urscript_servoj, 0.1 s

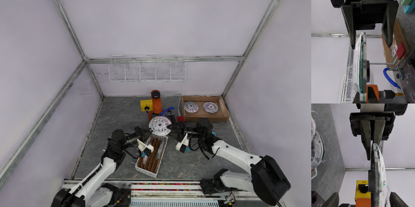R joints 24 70 33 32 -53 -91, 254 -45 247, 23 97 -5, 6 3 100, 63. L joints -26 63 30 32 41 90, 258 54 261, 38 -93 -2, -3 1 -100, 6. Camera -93 58 882, 66 -5 -75, -10 -99 -2
servoj([0.4185, 1.2157, 0.5754, 0.5578, -0.9250, -1.5879]) # right
rq_move(80) # right
servoj([-0.4463, 1.1021, 0.5294, 0.5561, 0.7233, 1.5665]) # left
rq_move(239) # left

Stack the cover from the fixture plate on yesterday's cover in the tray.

servoj([0.4207, 1.2272, 0.5947, 0.6129, -0.8841, -1.5794]) # right
rq_move(198) # right
rq_move(255) # left
